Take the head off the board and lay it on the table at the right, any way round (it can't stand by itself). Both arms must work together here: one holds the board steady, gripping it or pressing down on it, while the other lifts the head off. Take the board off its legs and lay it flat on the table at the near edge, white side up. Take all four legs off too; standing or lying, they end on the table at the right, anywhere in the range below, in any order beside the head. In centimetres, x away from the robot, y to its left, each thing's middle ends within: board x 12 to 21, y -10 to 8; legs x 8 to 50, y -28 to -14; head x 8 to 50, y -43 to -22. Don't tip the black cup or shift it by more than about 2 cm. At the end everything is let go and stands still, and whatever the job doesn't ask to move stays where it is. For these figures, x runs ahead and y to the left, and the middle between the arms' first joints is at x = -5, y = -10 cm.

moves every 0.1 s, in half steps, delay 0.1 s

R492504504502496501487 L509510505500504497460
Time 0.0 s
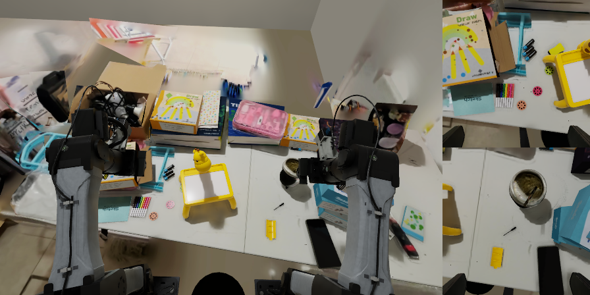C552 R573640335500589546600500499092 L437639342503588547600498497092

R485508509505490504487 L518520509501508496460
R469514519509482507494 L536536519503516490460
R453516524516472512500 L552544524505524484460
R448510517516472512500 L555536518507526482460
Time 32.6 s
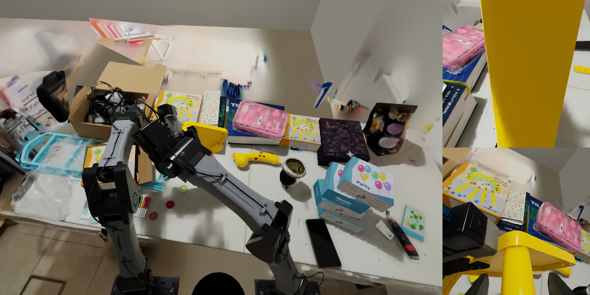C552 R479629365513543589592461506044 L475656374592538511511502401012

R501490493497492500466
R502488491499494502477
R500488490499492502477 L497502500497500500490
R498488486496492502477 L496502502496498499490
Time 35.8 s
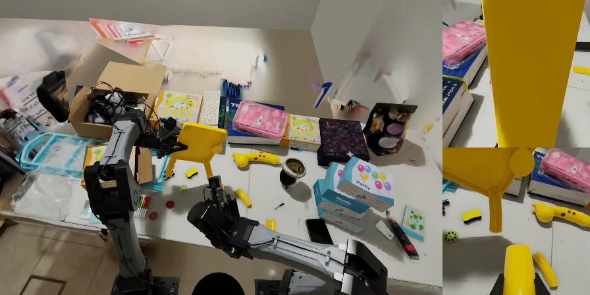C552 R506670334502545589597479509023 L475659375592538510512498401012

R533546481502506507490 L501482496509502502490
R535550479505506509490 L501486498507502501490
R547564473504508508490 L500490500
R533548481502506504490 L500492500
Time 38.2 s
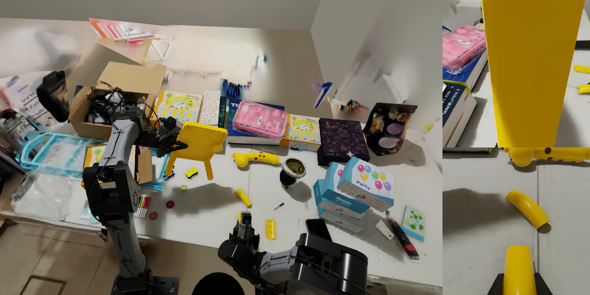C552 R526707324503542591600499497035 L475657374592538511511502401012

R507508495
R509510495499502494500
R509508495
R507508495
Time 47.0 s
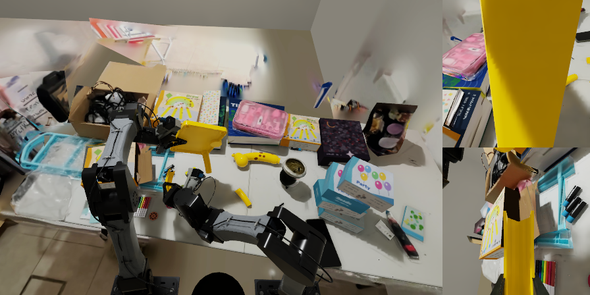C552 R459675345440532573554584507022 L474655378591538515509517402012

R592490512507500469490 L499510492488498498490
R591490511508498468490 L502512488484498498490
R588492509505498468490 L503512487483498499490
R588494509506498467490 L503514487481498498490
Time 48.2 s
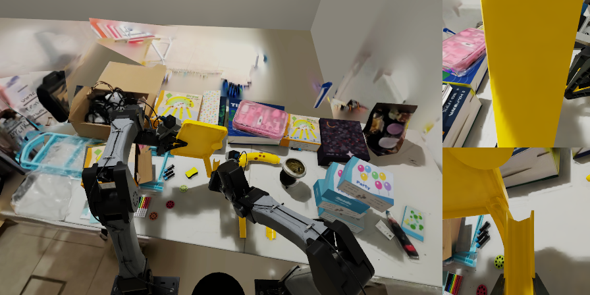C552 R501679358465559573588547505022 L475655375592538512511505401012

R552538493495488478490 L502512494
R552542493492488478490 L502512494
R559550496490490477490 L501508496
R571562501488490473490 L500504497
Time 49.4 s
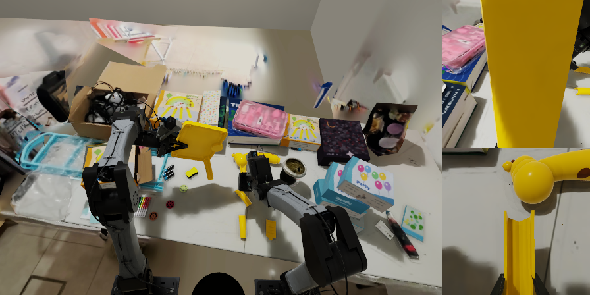C552 R531698364482578560598515509022 L475656374592538511511502401012

R533532503491492483490
R519524502494492485490
R512524502493492487490
R511530499491494485490
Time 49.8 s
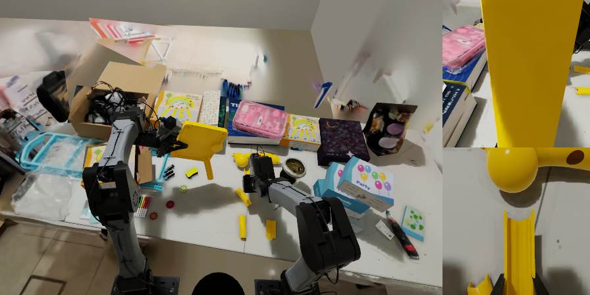C552 R536704365487582555599507513022 L475656374592538511511502401012

R512526497492496488490
R510522498493496489490
R510514498495498491490
R510514498495500491490
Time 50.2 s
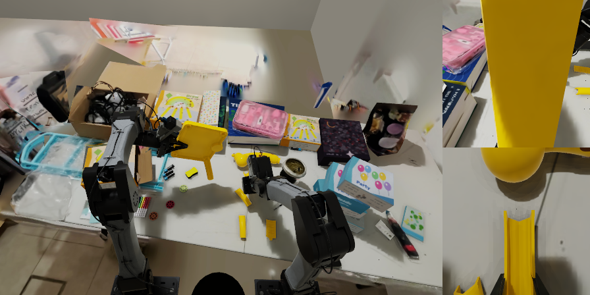C552 R536709365488585551599504517022 L475656374592538511511502401012

R510514498495500491490
R508516496495500491490
R507514495496500492524
R507508495498500493524
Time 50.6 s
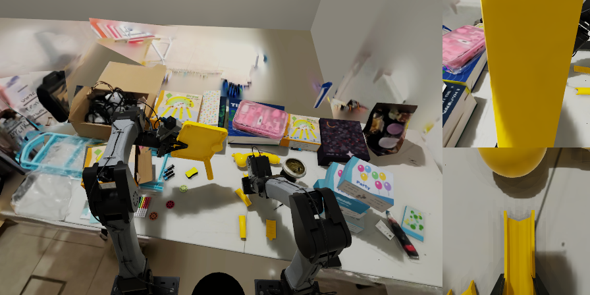C552 R537711365490587548598502518024 L475656374592538511511502401012

R505506497499502494519
R505504497
R504504495
R504504495
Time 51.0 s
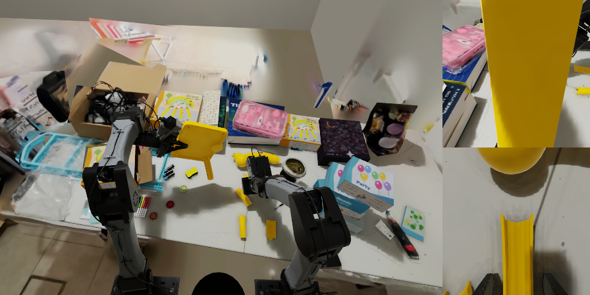C552 R537711365491587548598501518045 L475656374592538511511502401012

R504504495
R504504495
R504504495
R501504496
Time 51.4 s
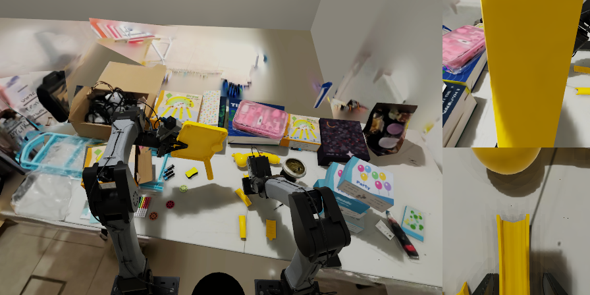C552 R538711365492587548598499517045 L475656374592538511511502401012

R501504496
R499504494
R499504494
R499504494
R499504494
R499504494
R498502496
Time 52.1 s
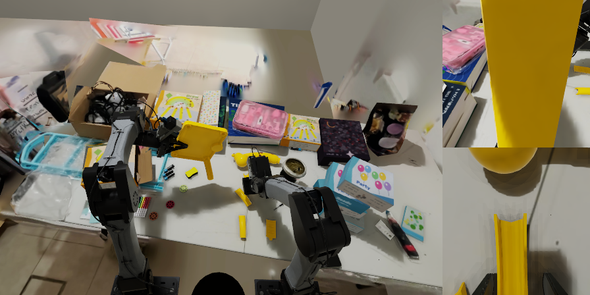C552 R538711365493587548599499517045 L475656374592538511511502401012

hold
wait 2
R500486497
R500472497
R495440493
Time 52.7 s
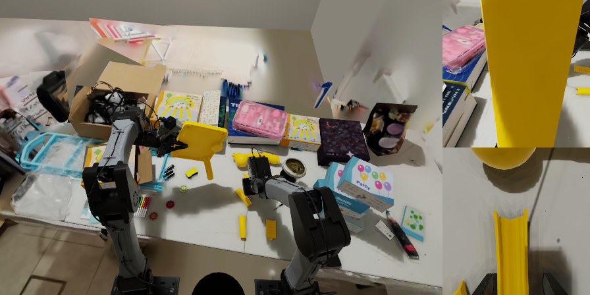C552 R538712364493588547599499517045 L475656374592538511511502401012

R489408494507498498500
R462388503523496493510
R440382508537496489510
R428404497538496482505
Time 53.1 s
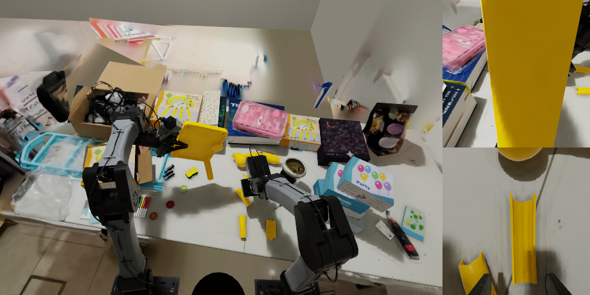C552 R535704359495588547598495520052 L475656374592538511511502401012

R433426490536500478500
R449442490533504478500
R452446490536508480500
R452444487539508483500
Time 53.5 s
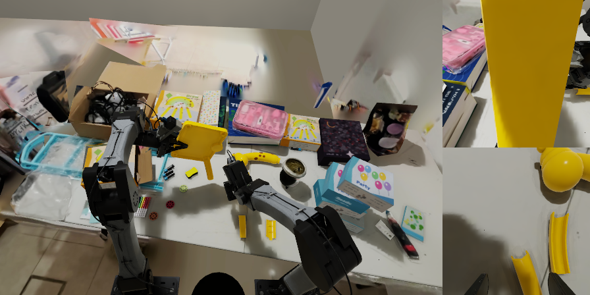C552 R520696356500580560595482525054 L475657374592538511511502401012

R453446485538508484500
R454444484540510488500
R456444488540510491500
R460452489536510493500
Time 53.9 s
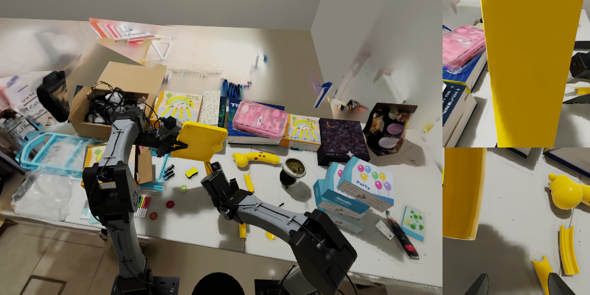C552 R508690352503568573593471523054 L475657374592538511511502401012

R475462493528510494500
R480470499525510494500
R481472505525510494500
R479474507524508496500
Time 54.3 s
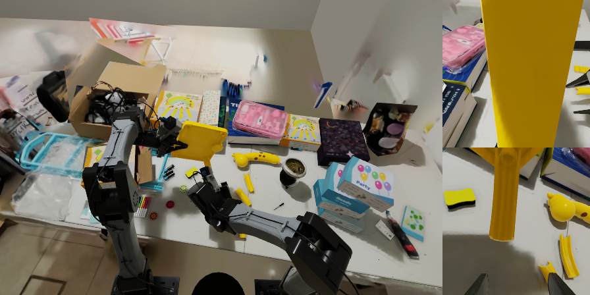C552 R502685349505557582592466518054 L475657374592538511511502401012

R484474507521508496500
R487474507518506497500
R487474507515506497500
R489476507512504497500
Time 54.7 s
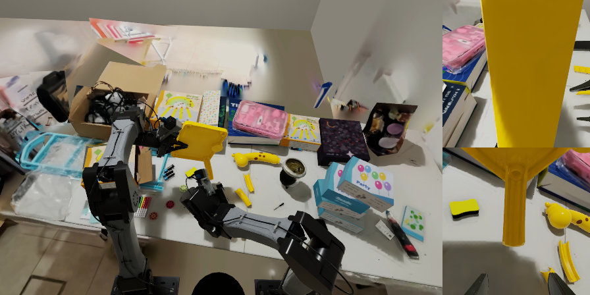C552 R498684349507550586592463514054 L475657374592538511511502401012

R489474514514504498500
R488472518516502500500
R489476520514502498500
R494482513509502495500
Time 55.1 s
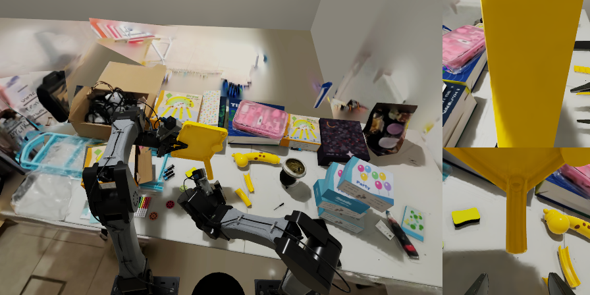C552 R497682350507545589592463511054 L475657374592538511511502401012

R498488509507502495500
R499488507505502497500
R498488506
R498488506
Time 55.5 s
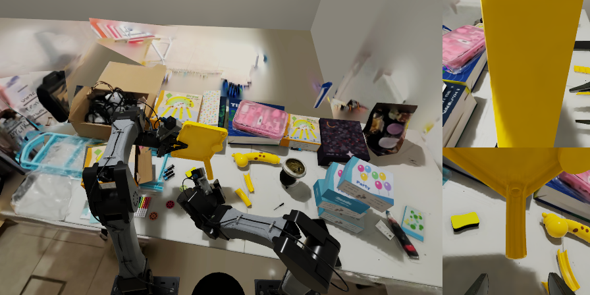C552 R496681351508543590592462510054 L475657374592538511511502401012

R498490506
R498490506
R496490505
R495488503
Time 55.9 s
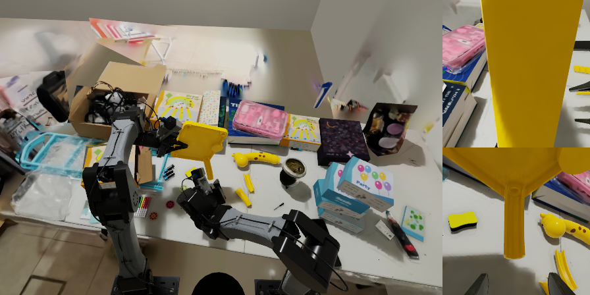C552 R497681351509542590591460510054 L475657374592538511511502401012

R495490503
R496496502
hold
hold
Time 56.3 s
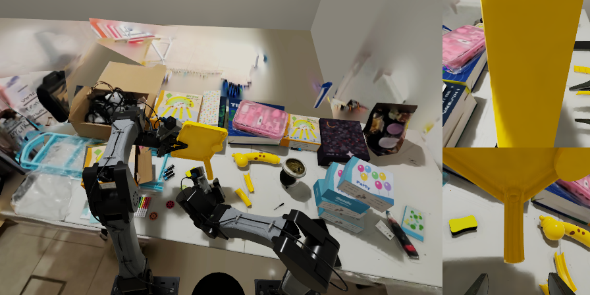C552 R496680352509541591592461509054 L475657374592538511511502401012

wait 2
R499502507
R500506516
R501514534
R501522547
R505528558
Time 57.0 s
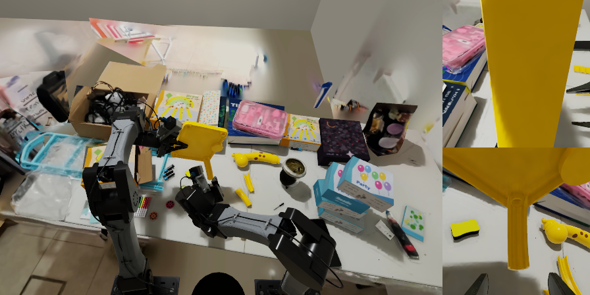C552 R495681354508540591592462508054 L475657374592538511511502401012

R504532559494498495500
R501526547493496497500
R500520536494494498500
R499510520497494500460
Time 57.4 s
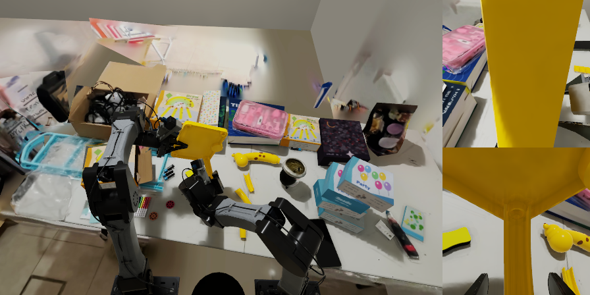C552 R496685363510541591592460507054 L475657374592538511511502401012

R498508512497496500460
R501508508496498499466
R501508508497498500477
R499508504496496499477 L499498502503500500490
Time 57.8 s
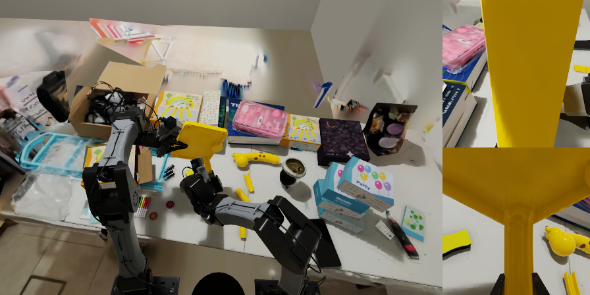C552 R495685364509540591591460508023 L475657374592539511511502401012

R500512500496496499477 L496498505506500499490
R498516493494494498490 L490496510512500502490
R496522489493492497490 L486492514516500502490
R494526482489492494490 L484488520523500503490
R493532477488490493490 L476486527530500504490
R492536468488488493490 L472484532536498506490
R490542458486486492490 L467480538541498507490
R496546438485488490490 L464480538543498507490
R503550416482488491490 L462480538545498508490
R527552402477494497490 L465482531547496512490
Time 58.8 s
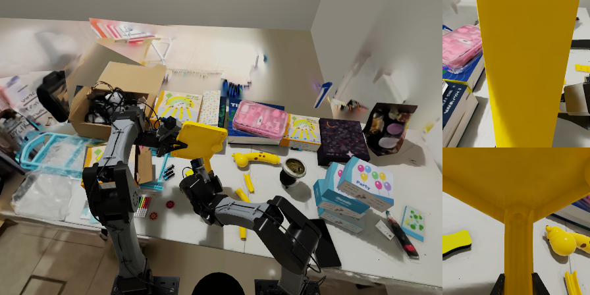C552 R495686363510541591592461508023 L475657375591539512511503401012

R548552398475498503490 L467484519550494514490
R555518441485510519490 L487492484521494512490
R568504460487518526490 L500508464512492514490
R578510463484522526490 L505524458509488517490
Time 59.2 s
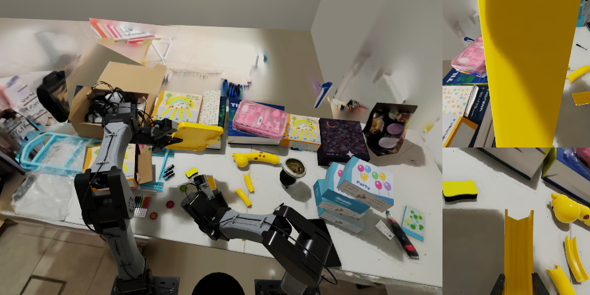C552 R500693349510552585589458515023 L471653378588539525513531406012

R590520462480524525490 L505534453505486519490
R591522463480524528490 L508534448505484522490
R588522460479524529490 L508536448507482523490
R587524459478524528490 L507540449506480525490
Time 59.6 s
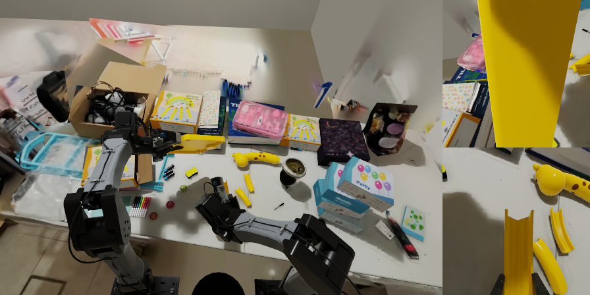C552 R513695344514560579594467508023 L472655371583544534514543411012

R585526458478524528490 L504544450506478525490
R585530455478524528490 L502548453506476525490
R585532455477522525490 L501550454506476525490
R580538454473524527490 L499554450509472527490
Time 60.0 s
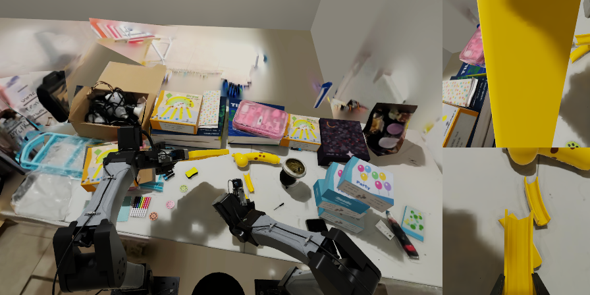C552 R527697338517569571598478498023 L474659361575549545514554417012

R577546454472526529490 L500560446513470531490
R555542460476520524490 L494554459507472526490
R533552465476518524490 L490558461509470527490
R519560469474520526490 L488564460513466531490
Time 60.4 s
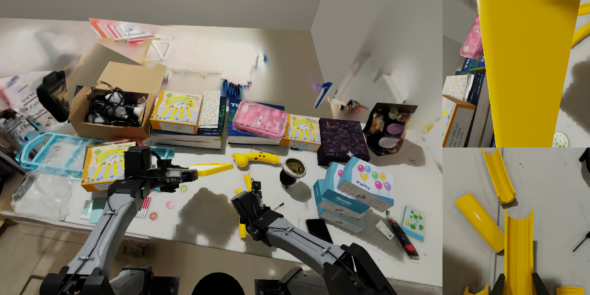C552 R539701334518578560598488487023 L477663351564552556513565425012

R515554471478518521490 L488558467508472525490
R508550473479514517490 L483556471512468527490
R505544478483512515490 L482560468517464529490
R507536482486510512490 L481556469513468526490
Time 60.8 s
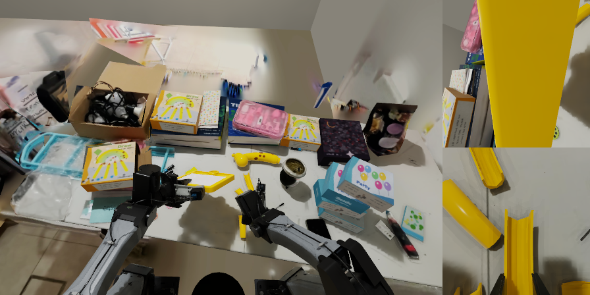C552 R540707333516584552598494480023 L480670342554553565509574433012

R505526484490508510524 L474556474516462528490
R505520484494506508524 L476558473519460531490
R507516485495504506519 L472554478516464525490
R508518483493504505500 L463550483518458525490
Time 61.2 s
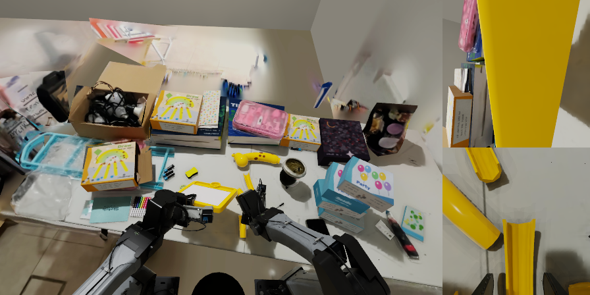C552 R540709333514586550597497478045 L484678333545553572501580440012

R509518482493504502500 L464542487521456525490
R507514485495502503500 L467540484518460522490
R505510491 L461534492519458521490
R502504494 L458524498520460516490
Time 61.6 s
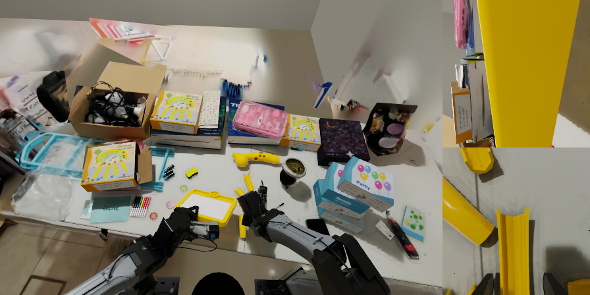C552 R541711331514587547597498476045 L485685326535551578495584447012

L461522497520464513490
L460520502516466512490
L463518501514468511490
L465512505514470508490
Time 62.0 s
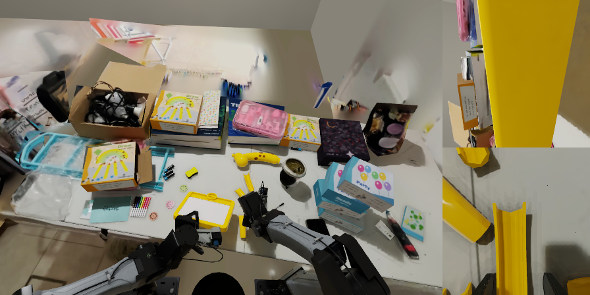C552 R541712330513588546597498476045 L484687323527547584495588453012

L468516502514472508490
L469514503514474508490
L472514500514476508490
L469512503514476508490
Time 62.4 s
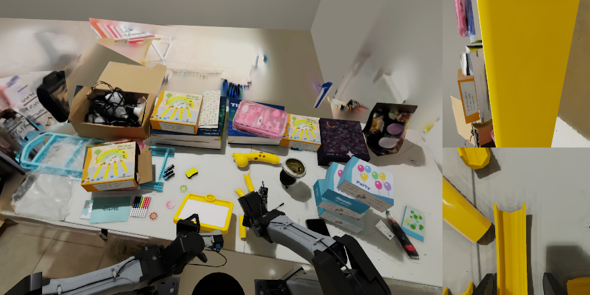C552 R541711330513587547597498476045 L484689322522546586493589454012

L469506506513478506490
L468502511512478504490
L471502510510480503490
L474502510509482505490
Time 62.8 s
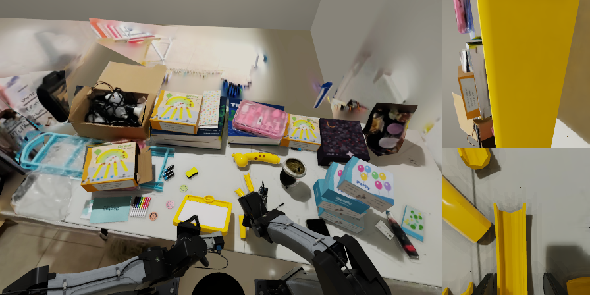C552 R541711330513587547597498476045 L484690321519545587493589456012

L475502508509484505490
L475502508509486505490
L481498508507490503490
L486496504505492504490
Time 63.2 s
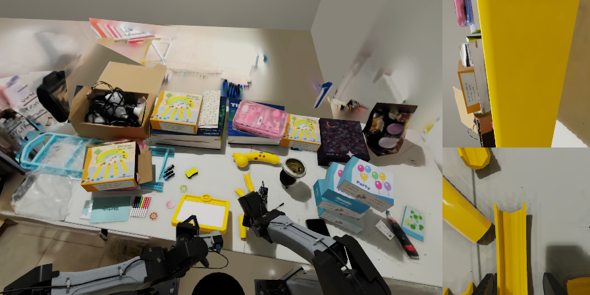C552 R541711330513587547597498476045 L482691322515543589494590457012

L492496504503496502490
L496498502
hold
hold
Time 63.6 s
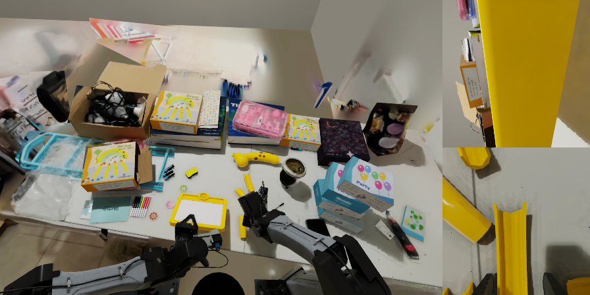C552 R541711330513587547597498476045 L480690322512541590494591459012

hold
R500490500 L501506498
R500480497 L502512497
R498452496 L505526494499498502490
R496428499 L509538489
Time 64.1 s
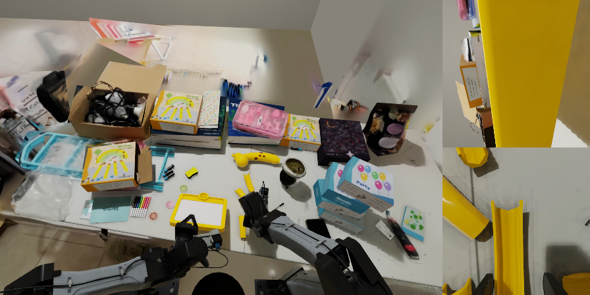C552 R542710329514588545597497476045 L480691322512541590494591459012

R487402510506502502500 L508542486494496501540
R483394512509502505500 L501544483489496501540
R484416513510502503500 L500528487490496497526
R488416511509502502500 L501530483483496496500
